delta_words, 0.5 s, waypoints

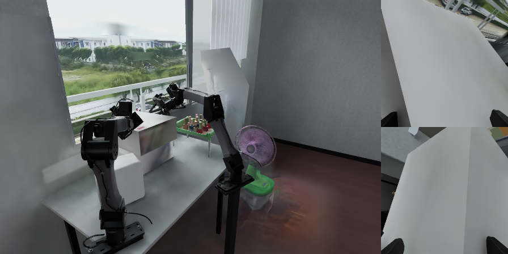R -222 410 1264, -86 43 -27, 16 73 66, 82. L -317 413 1079, -16 40 90, 74 -55 38, 92. Camera 705, 0 36 93, 100 0 0

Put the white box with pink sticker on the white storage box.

R left 10 up 5 near 27 ccw 4 tipleft 3 open 1 L right 19 down 2 away 12 tipaway 5 cw 6 tipright 1 close 1
